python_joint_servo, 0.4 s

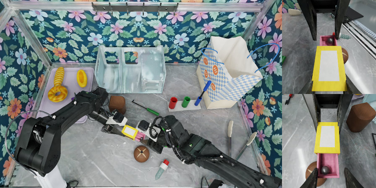R joints 43 71 42 -13 -18 -15, 223 -29 138, 30 69 -66, 92 -40 0, 47. L joints -20 107 75 -61 63 97, 255 59 130, -36 -81 -47, -91 41 -1, 43. Camera -5 -2 853, 53 -1 -85, 0 -100 1
right.servo_j([0.752, 1.246, 0.729, -0.222, -0.311, -0.265])
right.gripper.move(0.047)
left.servo_j([-0.344, 1.870, 1.307, -1.069, 1.107, 1.698])
left.gripper.move(0.043)

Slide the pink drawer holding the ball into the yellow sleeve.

right.servo_j([0.599, 1.199, 0.643, -0.149, -0.440, -0.353])
left.servo_j([-0.344, 1.870, 1.311, -1.082, 1.101, 1.696])
left.gripper.move(0.032)
